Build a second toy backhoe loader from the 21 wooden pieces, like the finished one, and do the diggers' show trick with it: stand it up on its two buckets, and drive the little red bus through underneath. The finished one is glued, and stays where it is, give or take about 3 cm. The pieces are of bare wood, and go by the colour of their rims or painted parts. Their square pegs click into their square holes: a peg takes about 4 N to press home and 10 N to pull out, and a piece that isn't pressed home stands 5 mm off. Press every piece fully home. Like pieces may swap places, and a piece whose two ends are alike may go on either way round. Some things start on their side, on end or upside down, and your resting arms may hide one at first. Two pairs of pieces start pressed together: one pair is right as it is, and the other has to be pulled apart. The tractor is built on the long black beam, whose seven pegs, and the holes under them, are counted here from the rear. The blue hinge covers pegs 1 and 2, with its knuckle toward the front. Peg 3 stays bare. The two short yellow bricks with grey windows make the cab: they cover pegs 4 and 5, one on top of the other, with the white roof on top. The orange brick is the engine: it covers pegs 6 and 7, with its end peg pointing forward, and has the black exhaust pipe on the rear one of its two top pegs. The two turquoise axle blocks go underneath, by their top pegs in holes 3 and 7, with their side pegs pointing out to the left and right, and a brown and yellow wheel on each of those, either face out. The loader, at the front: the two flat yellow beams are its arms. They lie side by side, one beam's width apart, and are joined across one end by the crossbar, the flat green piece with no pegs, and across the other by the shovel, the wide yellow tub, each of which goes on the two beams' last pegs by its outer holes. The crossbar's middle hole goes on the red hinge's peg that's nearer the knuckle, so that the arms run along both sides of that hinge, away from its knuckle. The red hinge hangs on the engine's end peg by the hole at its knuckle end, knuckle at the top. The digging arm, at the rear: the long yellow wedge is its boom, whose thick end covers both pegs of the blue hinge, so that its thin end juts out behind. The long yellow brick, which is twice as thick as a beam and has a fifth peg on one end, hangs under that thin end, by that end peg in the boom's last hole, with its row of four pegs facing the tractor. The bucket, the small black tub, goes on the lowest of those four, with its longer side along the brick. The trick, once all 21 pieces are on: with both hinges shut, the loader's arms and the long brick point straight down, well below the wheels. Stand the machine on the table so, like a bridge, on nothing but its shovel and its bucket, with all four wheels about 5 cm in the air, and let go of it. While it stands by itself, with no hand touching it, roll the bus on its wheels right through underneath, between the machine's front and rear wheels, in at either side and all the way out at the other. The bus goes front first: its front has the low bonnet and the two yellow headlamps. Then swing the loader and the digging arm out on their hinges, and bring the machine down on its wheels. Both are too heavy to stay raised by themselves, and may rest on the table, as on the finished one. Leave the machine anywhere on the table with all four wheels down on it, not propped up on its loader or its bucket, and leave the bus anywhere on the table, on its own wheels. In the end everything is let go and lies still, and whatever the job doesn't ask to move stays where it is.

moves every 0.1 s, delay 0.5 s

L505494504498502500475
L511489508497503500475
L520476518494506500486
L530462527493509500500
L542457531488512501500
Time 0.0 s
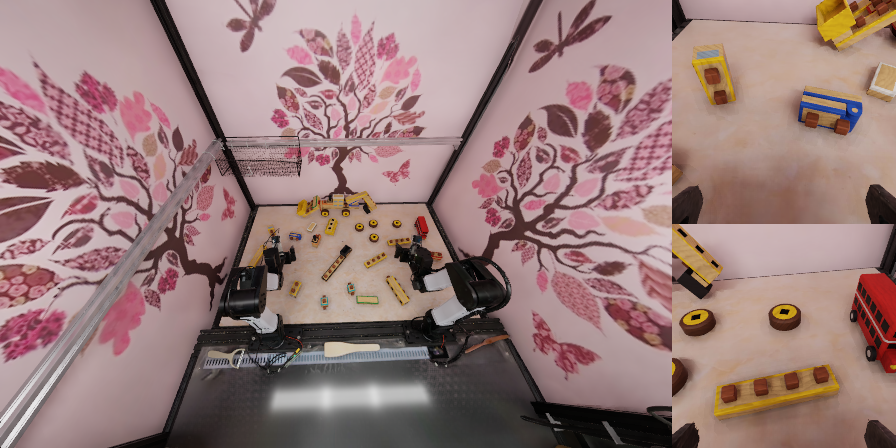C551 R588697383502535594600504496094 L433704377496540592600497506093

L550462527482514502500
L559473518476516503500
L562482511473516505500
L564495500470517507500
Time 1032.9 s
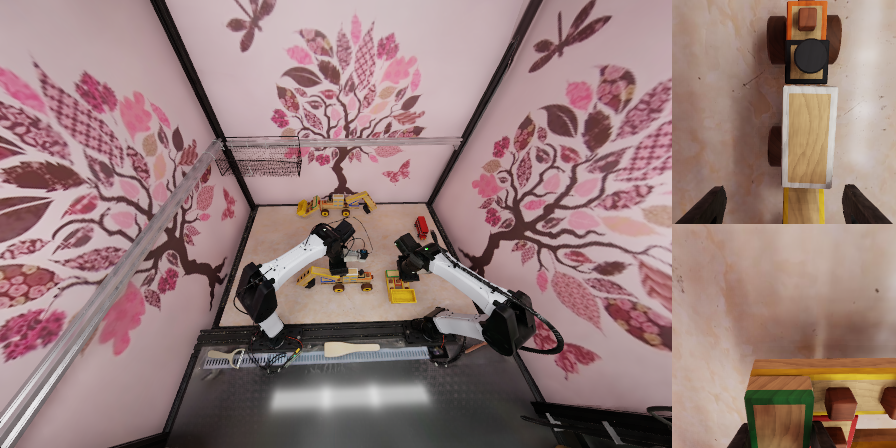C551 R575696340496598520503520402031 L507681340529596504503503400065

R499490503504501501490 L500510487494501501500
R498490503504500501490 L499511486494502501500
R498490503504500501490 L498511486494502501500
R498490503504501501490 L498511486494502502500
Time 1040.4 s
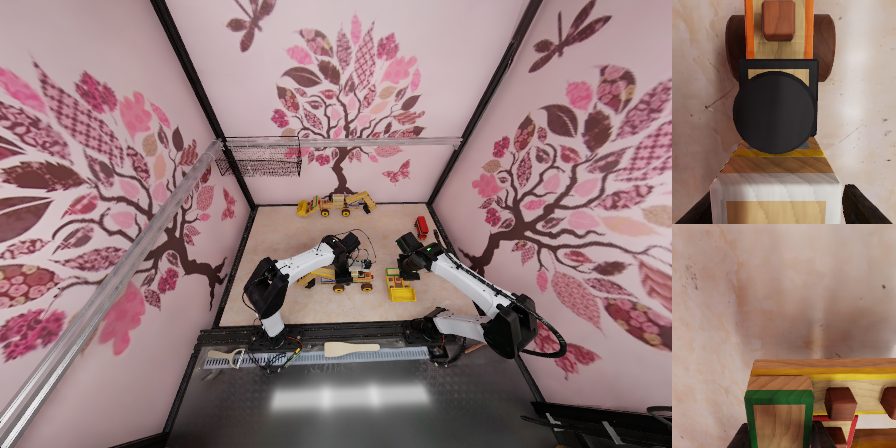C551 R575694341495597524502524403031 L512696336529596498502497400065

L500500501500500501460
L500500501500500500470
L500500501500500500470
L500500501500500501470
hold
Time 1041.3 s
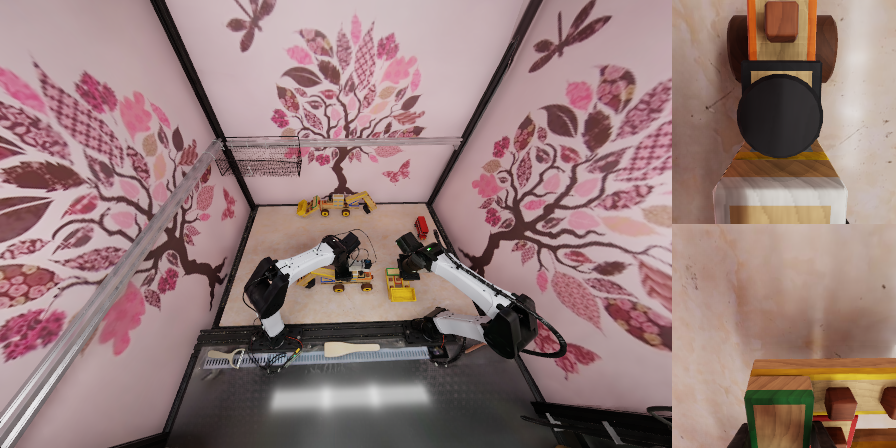C551 R575694341495597524502524403031 L512696336529596498502497400031

R499500499 L499478500
L498464500
L498450499
R495497504503498502490 L497441506504502497490
R490494508505495504490 L495440512505504495490
R480488516510489508490 L489450521507509494490
R472483523515484512490 L484459527508513494490
R464477529520479515490 L481466531510516493490
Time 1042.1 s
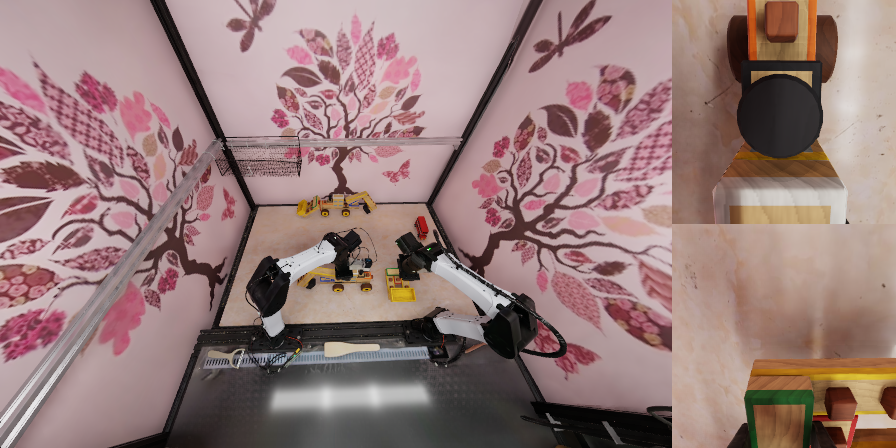C551 R575694341495597523502524403031 L512691336526596495503494400031

R459473532524477517490 L482467531511519492490
R457472531527474517490 L484466529513521491490
R456473529529473517490 L486464530515522490490
R457474525531472515490 L486464529517522490490
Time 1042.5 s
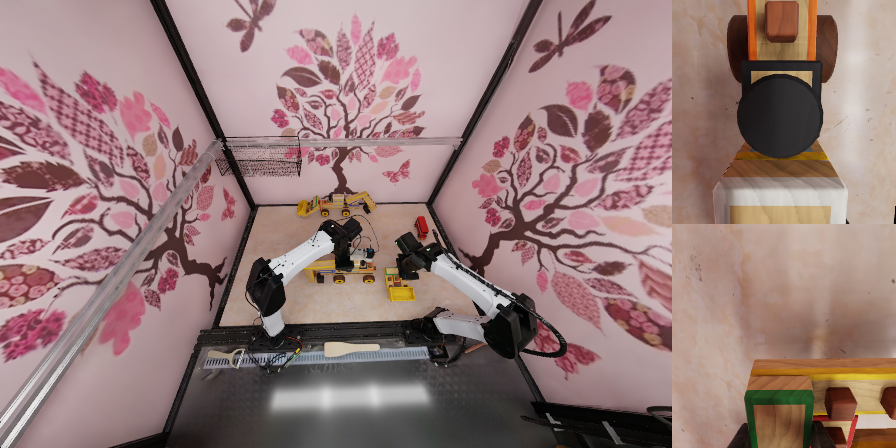C551 R572693343491596527506528404031 L510677342530596499498500400031

R457471525533471515490 L485464529517522491490
R457466523537471514490 L483464528518521491490
R458461521540470514490 L483464528519521491490
R461457515544471513490 L481464526520521492490
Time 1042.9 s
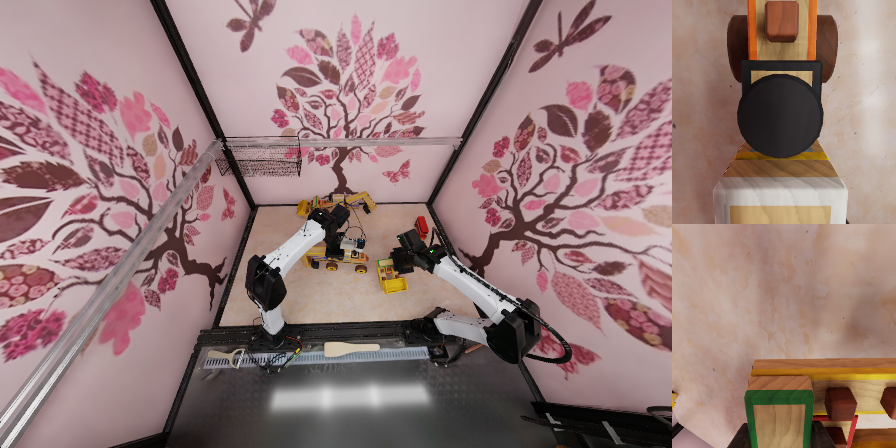C551 R561686352470585542519549415031 L503673352532595502484507401031

R462452511547471513490 L481463526521521492490
R465449505550472512490 L483469524521520493490
R467445500552472512490 L484475523521519493490
R471442493555474511490 L491485517518515494490
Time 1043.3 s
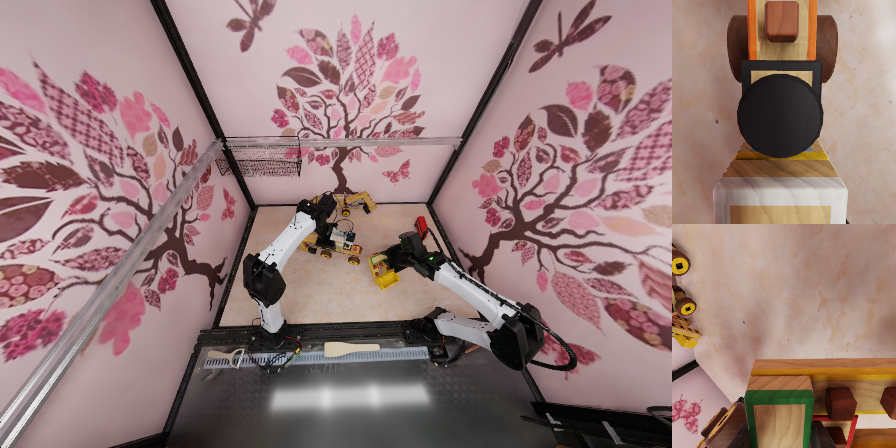C551 R551683358451570552531570435031 L496668362537593506470518407031

R475440487556475510490 L498492513515512493490
R478443485553478510490 L503493508512509493490
R480447484550481509490 L505486507512506492490
R481458487541486508490 L507479508513505492490
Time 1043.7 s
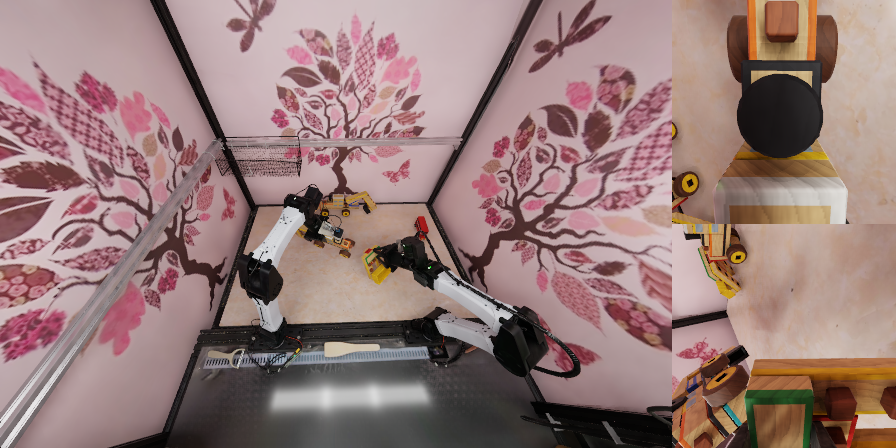C551 R543678360433548556537588469031 L487665368539591511457529415031

R482471491532490507490 L506478508513504492490
R486476494524493507490 L505477507512503492490
R490478496520495506490 L504478506512503492490
R493476496517497506490 L504475505512503492490
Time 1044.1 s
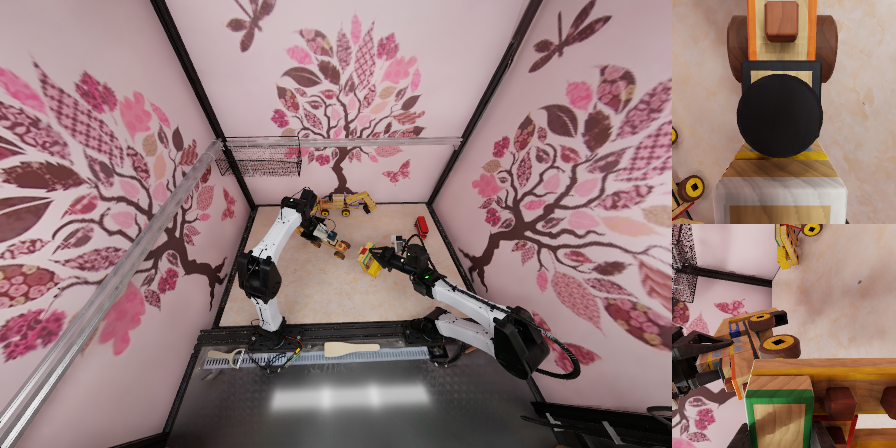C551 R536671357419523555533594510031 L485670370539592510451530418031

R494477496516497506490 L504472505512502492490
R496481496514498506490 L504469505512502492490
R497484497513498505490 L504468505512502492490
R497485497512499505490 L504468504512502492490
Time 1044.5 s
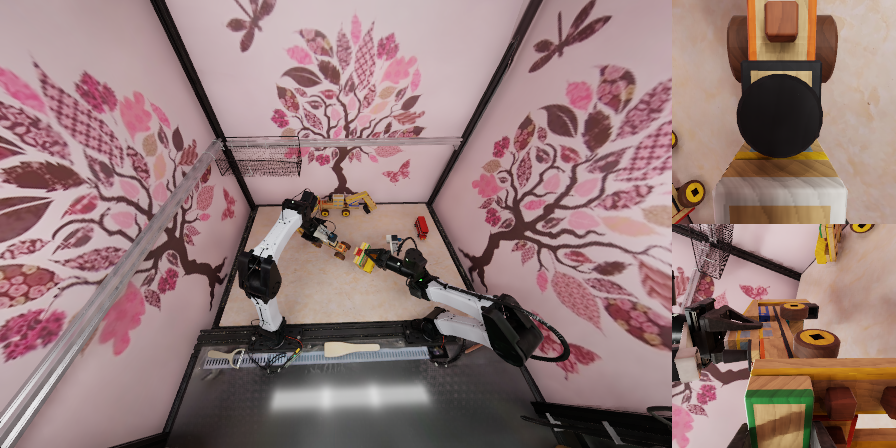C551 R532671356416515551531592524031 L485673371539591510450531419031

R497484497512499505490 L504468504512502492490
R498482497512499505490 L504468504512502492490
R500481497512499505490 L504469504511502492490
R501480496512499505490 L504469504511502492490
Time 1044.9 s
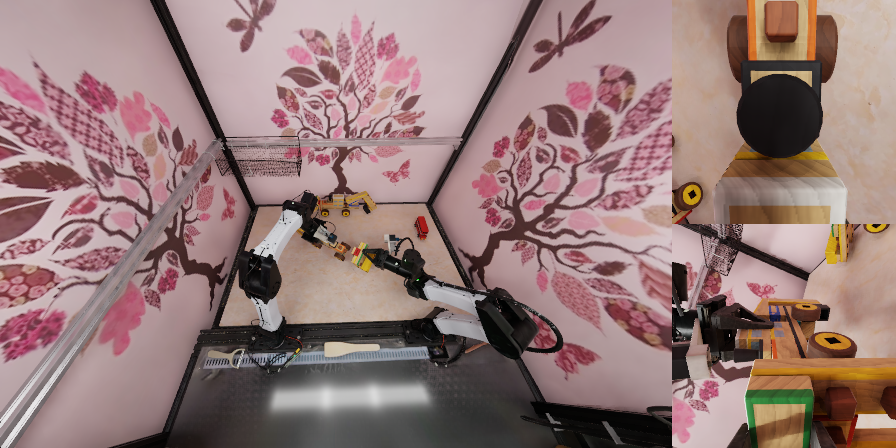C551 R529671356414512550529591528031 L485674371539591510450531419031

R501480496512499505490 L504469504511502492490
R501482496511499505490 L504469504511502492490
R501482496511499504490 L504469504511502492490
R501483496511499504490 L504469503511502492490
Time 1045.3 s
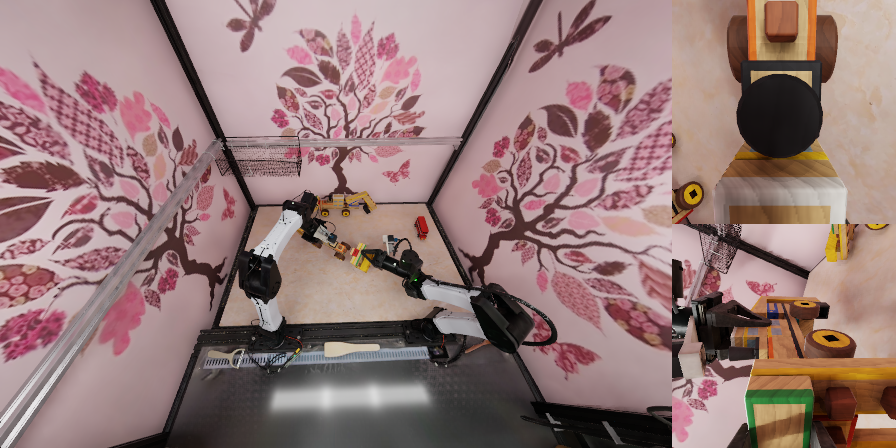C551 R528671357414512550529591529031 L485674371540591510450531419031

R501483495510499504490 L504471503511502493490
R501483495510499504490 L504478502509502495490
R501483495510499504490 L503486503506502496490
R502483496510499504490 L503490503504502497490
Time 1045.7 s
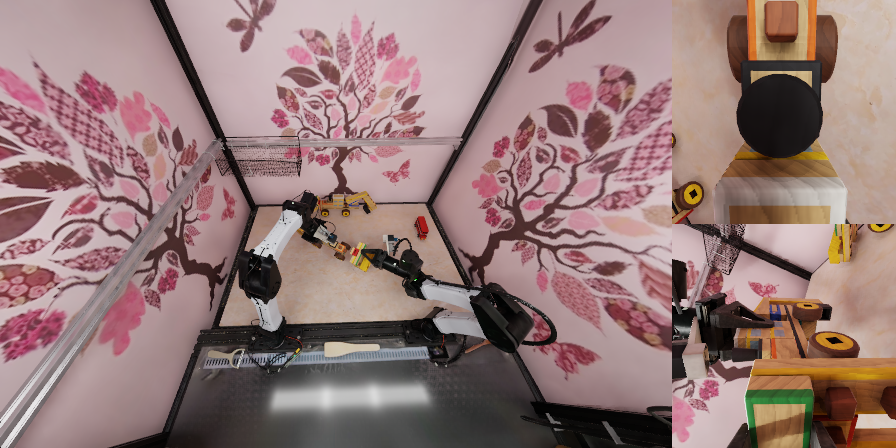C551 R528671357414511550528591530031 L485673371540591511450532419031

R502483496510499504490 L503491503504502497490
R501482496510499504490 L503491503504501498490
R501481497510499505490 L502491503504501498490
R501481497510499505490 L502491503504501498490
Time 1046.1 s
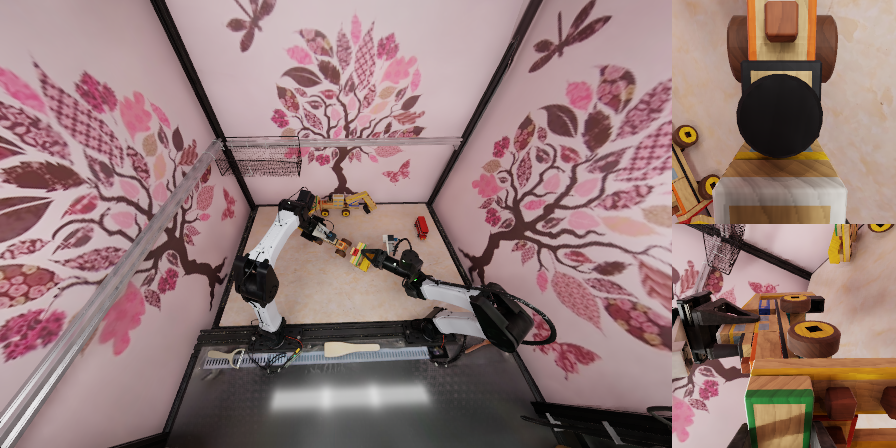C551 R528671357414511550529591530031 L485668371544589516451538422031

R501481497510499504490 L502491503504501498490
R501483497509499504490 L502491503504501498490
R501483497509499504490 L502491503504501498490
R501483497509499504490 L502491503504501498490
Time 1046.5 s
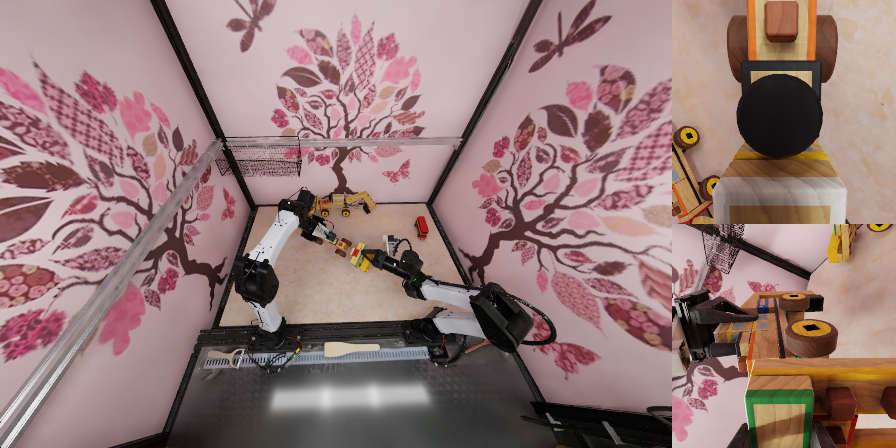C551 R528671357414511550529591530031 L485668371544588516451538422031

R501483497509499504490 L502492503504501498490
R501483497509499504490 L502492502503501498490
R501483497509499504490 L501493502503500498490
R501484497508500504490 L501495501
R501485498507500504490 L500496501
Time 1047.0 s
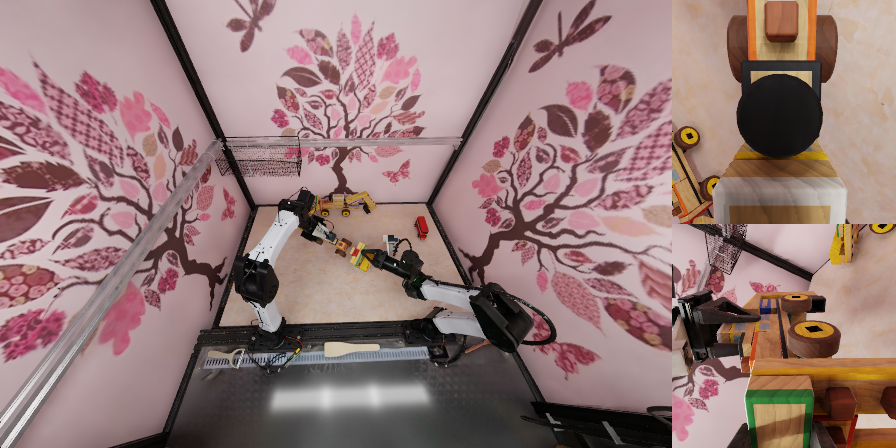C551 R528671356414510550528591531031 L486668371544588516450539422031

R501487499506500503490 L500497501
R500488499505500503490
R500489499504500502490
R500490499504500502490
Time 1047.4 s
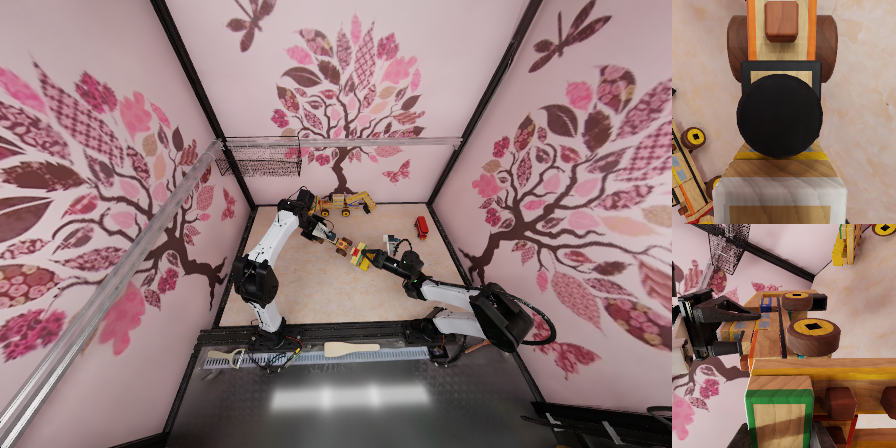C551 R529670356414508550528590533031 L486667372545587517450541423031

R500491499504500502490
R500491499503500502490
R500491499503499502490
R500491499503499502490
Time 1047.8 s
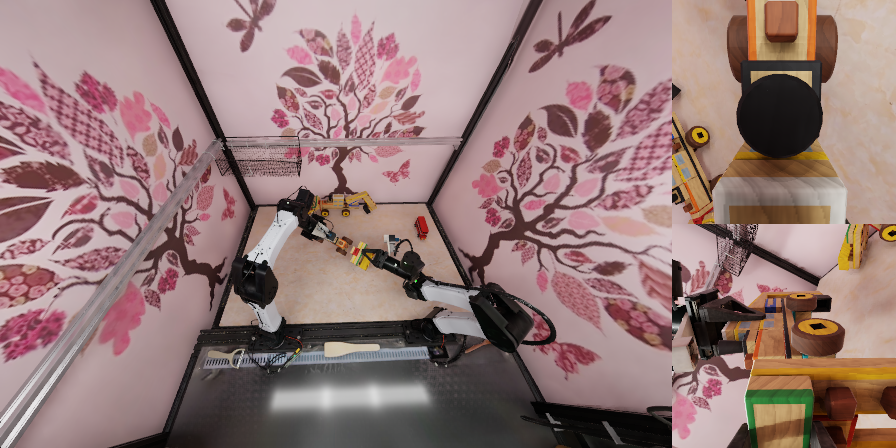C551 R529669356414506550527590535031 L486666372546587518451542424031

R500491499503500502490
R500491499503500502490
R500491499503500502490
R500491499503500502490
R500491499503500502490
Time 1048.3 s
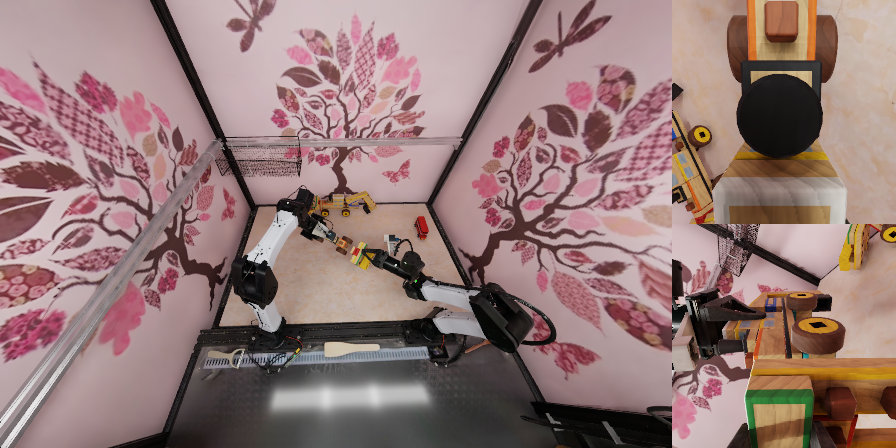C551 R529669356414506550527590536031 L486666372546587519451543424031

R500491499503500502490
R500492499503499502490
R500494499502499502490
R500496499
R500498500
hold
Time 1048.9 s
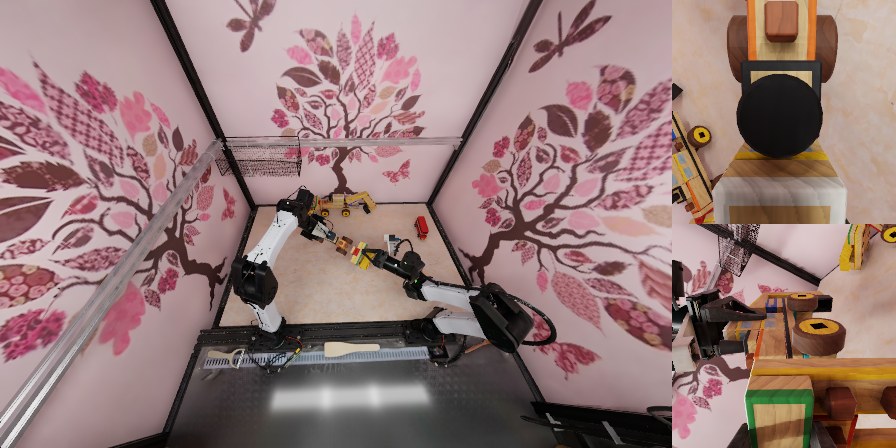C551 R529668356414505550526589536031 L486666372546587519451543424031

hold
hold
hold
hold
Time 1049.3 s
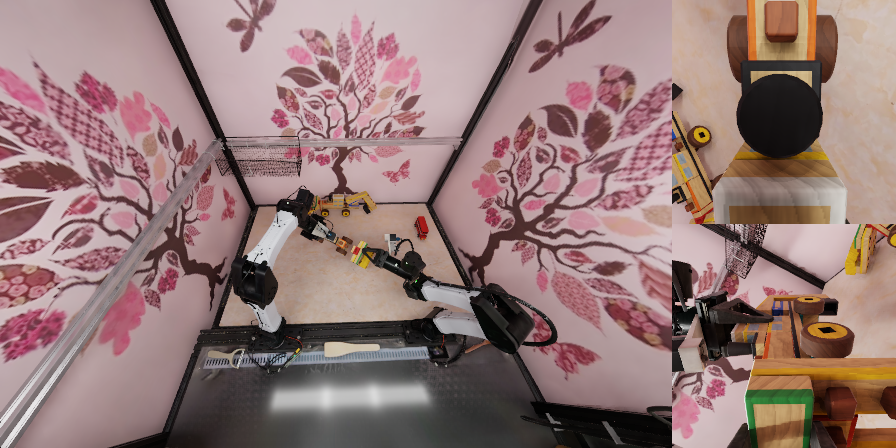C551 R529667356414503550525589538031 L486666372546587519451543424031

hold
hold
hold
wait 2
R496501501
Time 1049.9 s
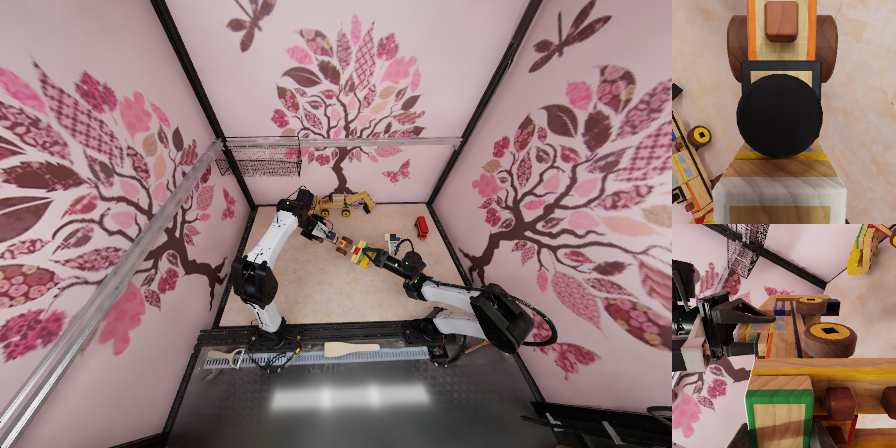C551 R529666356413503550525589538031 L486666372546587519451543424031

R493500502
R491500504
R490499505
R491495507
R492491509503502501490
R493488509503502501490
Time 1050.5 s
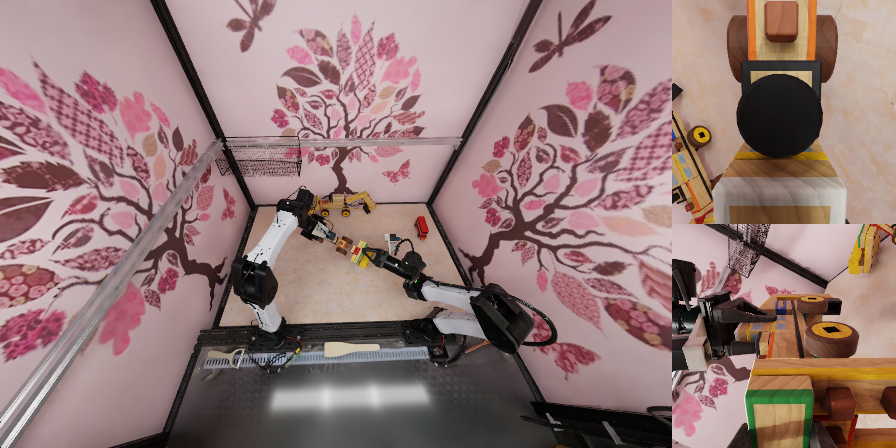C551 R528666355413503549524589538031 L486666372546587519451543424031

R493488509503502501490
R495489507503502501490
R496491507502502501490
R497493506
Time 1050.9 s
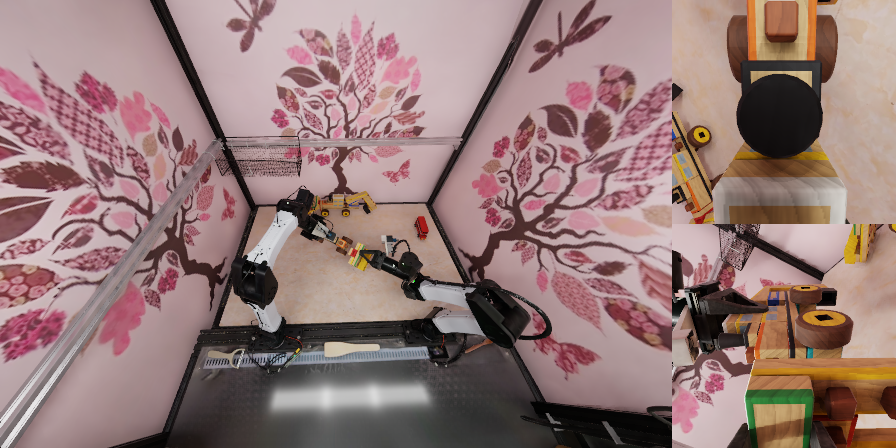C551 R526669355412505548525590536031 L486666372546587519451543424031

R497492505
R497492505
R497492505
R497492505
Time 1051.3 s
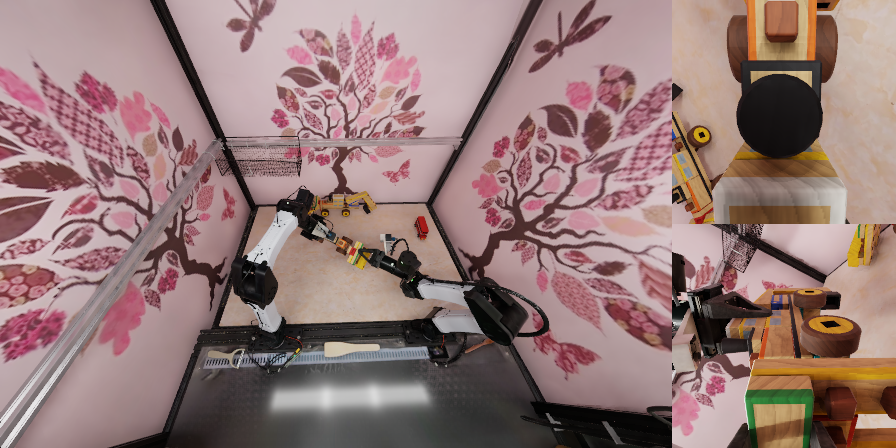C551 R525668356413505548525590537031 L486666372546587519451543424031

R497492505
R497492505
R497492505
R497492504
R498495503
R499498502
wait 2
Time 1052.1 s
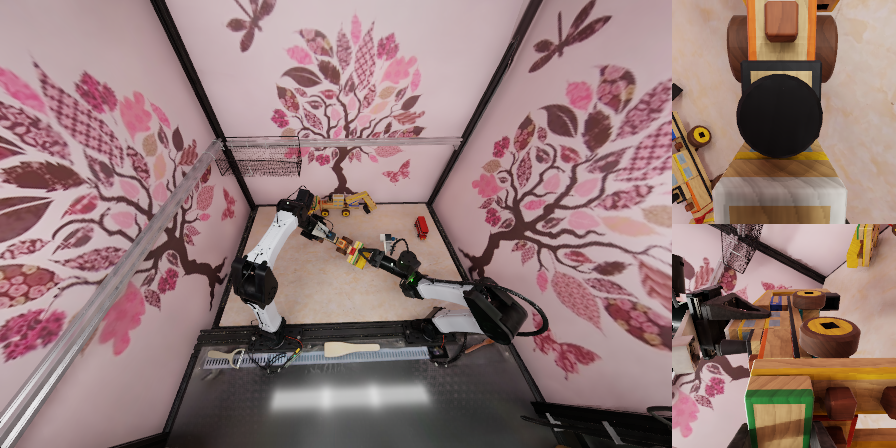C551 R525668357413504549525589537031 L486666372546587519451543424031

hold
hold
hold
hold
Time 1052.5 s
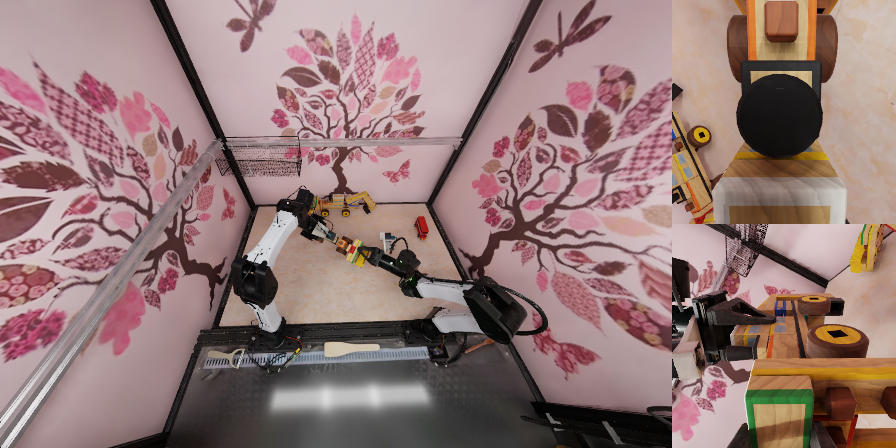C551 R524666357413503550525589538031 L486666372546587519451543424031

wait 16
R501500501
R503500503500501500490
R503500503
R502501502
R502501501
R502500501
R502500502
R502500502
R502500502
R503499502
R502499502
R502499502
R502499501
R502499502
R503499502
R503499502
R502499501
R502499501
R502499501
R503499502
R502499501
R502499501
R502499501
R503499502
R503499502
R502499501
hold
hold
hold
hold
hold
hold
hold
hold
hold
L502500499500501500490
L505500498
L506500497500502500490
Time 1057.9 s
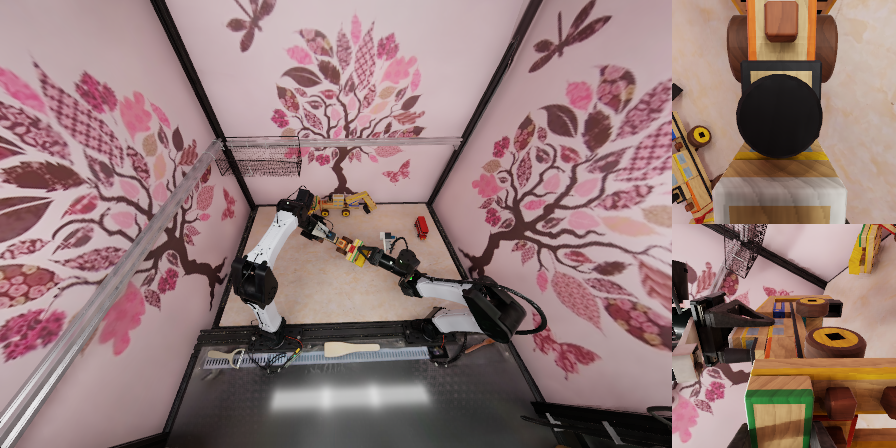C551 R524666358414503550525589538031 L486666372546587519451543424031

L506500497
L505500497
L506500496500502500490
L507500496
L508500496500503500490
L508500496
L508500496
L508500495
L508500495500503501490
L507500496
L505500497
L505500497
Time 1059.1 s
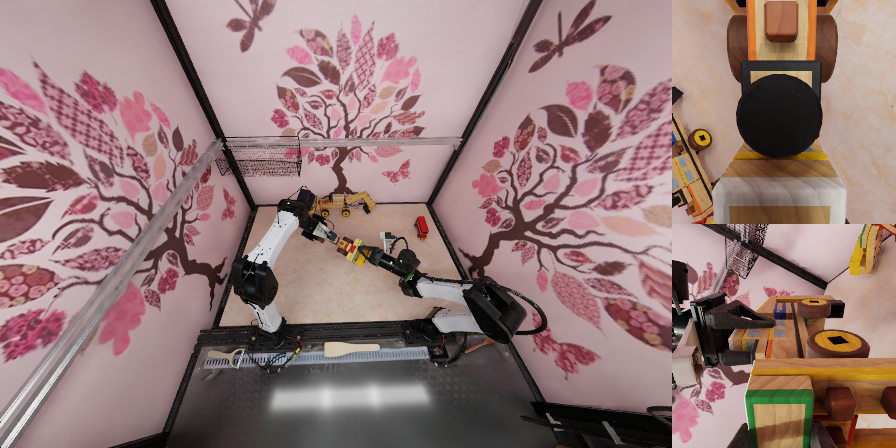C551 R524666358414503550525589538031 L487666371547587518450543425031

L505500497
L505500497
L504500497
L504500497
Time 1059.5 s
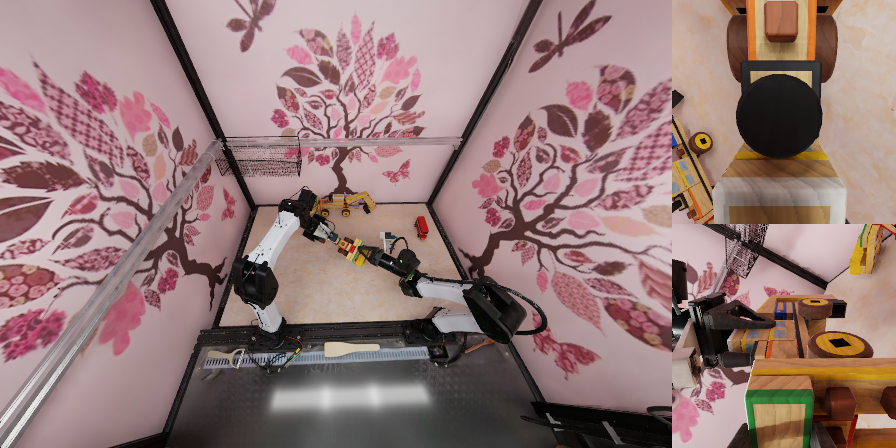C551 R524666358413503550525589538031 L488666371547587518449543425031

L503499497
L503499497
L503499497
L503499497
L503499497
L503499497
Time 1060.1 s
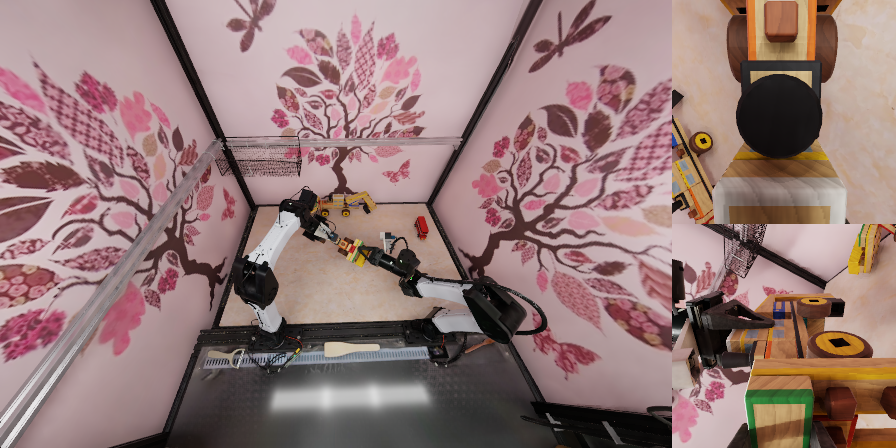C551 R524666358414504550525589537031 L488666371546587518449543425031

L503499497
L502500498
L502500498
L502500498
L502500498
L502501498
L502501498
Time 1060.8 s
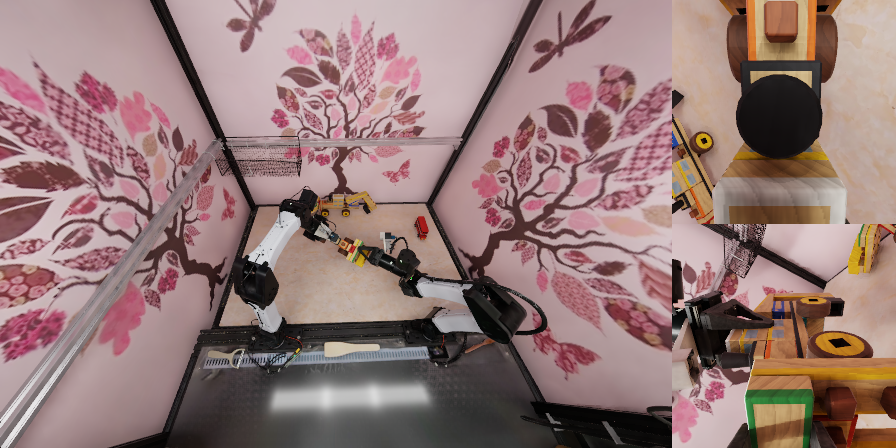C551 R524666358414504550525589537031 L489666371545587518448543426031

L502501498
L502501498
L502501498
R497499500501501501490 L511499491496504495490
R493498501502502502490 L520497484494507492490
R494496503503503502490 L529495476492511488490
R494496504502503502490 L536493469489513484490
R494495504 L541491464488515481490
R493494504 L546489458486518479490
R493494504 L545490458486517480490
R493495504 L545490458486517480490
